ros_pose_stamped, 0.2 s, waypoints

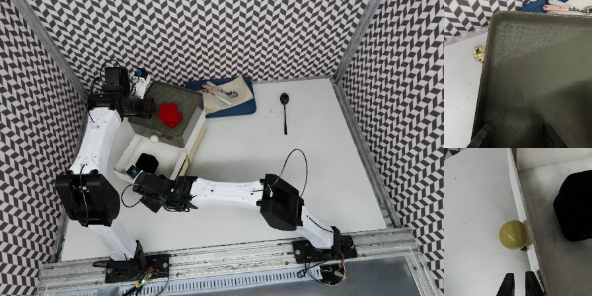R 217 251 113, 41 54 -73, 80 -61 0, 12. L 482 243 221, 58 -21 -79, -35 -94 -1, 43. Camera -116 29 942, 49 -3 -87, -9 -100 -2
right_pose: {position: {x: 0.2173, y: 0.2514, z: 0.1130}, orientation: {x: -0.834, y: -0.413, z: -0.328, w: 0.161}}
right_gripper: {position: 0.0121}
left_pose: {position: {x: 0.4816, y: 0.2428, z: 0.2214}, orientation: {x: 0.930, y: -0.170, z: 0.320, w: 0.055}}
left_gripper: {position: 0.0429}

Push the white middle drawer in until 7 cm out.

right_pose: {position: {x: 0.2692, y: 0.2294, z: 0.1206}, orientation: {x: -0.842, y: -0.394, z: -0.336, w: 0.153}}
right_gripper: {position: 0.0124}
left_pose: {position: {x: 0.4764, y: 0.2444, z: 0.1949}, orientation: {x: 0.943, y: -0.171, z: 0.279, w: 0.054}}
left_gripper: {position: 0.0442}
